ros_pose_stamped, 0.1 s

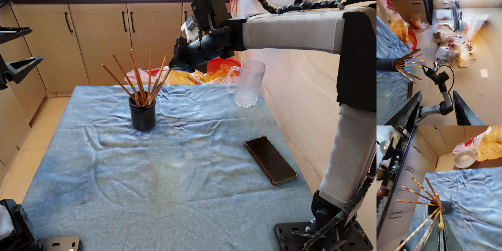R 417 3 203, 53 58 -62, 25 -80 -54, 6. L 289 289 318, 71 -71 0, 2 1 100, 55. Camera -195 26 544, 73 -9 -68, -8 -100 4
right_pose: {position: {x: 0.4171, y: 0.0030, z: 0.2034}, orientation: {x: -0.899, y: -0.034, z: -0.306, w: 0.312}}
right_gripper: {position: 0.0062}
left_pose: {position: {x: 0.2885, y: 0.2895, z: 0.3183}, orientation: {x: 0.651, y: 0.279, z: 0.262, w: 0.655}}
left_gripper: {position: 0.0554}

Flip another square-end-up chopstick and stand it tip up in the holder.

right_pose: {position: {x: 0.4147, y: -0.0149, z: 0.2349}, orientation: {x: -0.903, y: -0.049, z: -0.300, w: 0.303}}
right_gripper: {position: 0.0000}
left_pose: {position: {x: 0.2885, y: 0.2894, z: 0.3184}, orientation: {x: 0.651, y: 0.278, z: 0.263, w: 0.655}}
left_gripper: {position: 0.0558}
